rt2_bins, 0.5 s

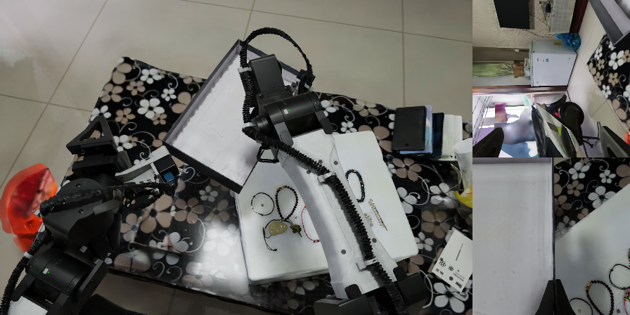R 420 -16 237, 50 0 -87, -27 -95 -16, 2. L 294 255 308, 93 33 -15, -12 -12 -99, 94. Camera 63 -19 812, 44 10 -89, 22 -97 0

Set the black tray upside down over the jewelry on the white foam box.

0 129 128 128 128 128 127 255 121 77 112 160 124 88 0
